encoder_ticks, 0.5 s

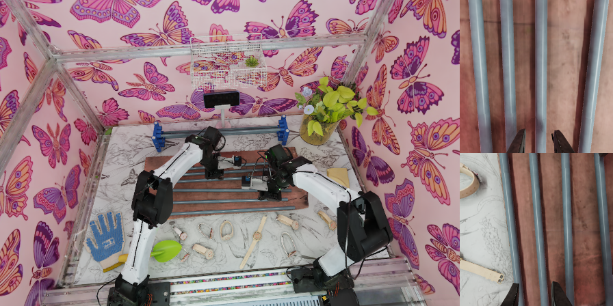R joints 21 92 63 -46 -19 -60, 289 -134 92, 10 40 -91, 99 -13 5, 29. L joints -30 137 117 -60 17 60, 410 7 44, 0 -34 -94, -100 3 -1, 27. Camera -97 1 943, 56 -4 -83, -8 -100 -1
2292,3095,2762,1523,1831,1368,29,1705,3602,3379,1362,2238,2731,27

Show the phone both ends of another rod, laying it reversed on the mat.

2306,3276,2911,1502,1876,1355,30,1834,3405,3104,1375,2230,2899,30
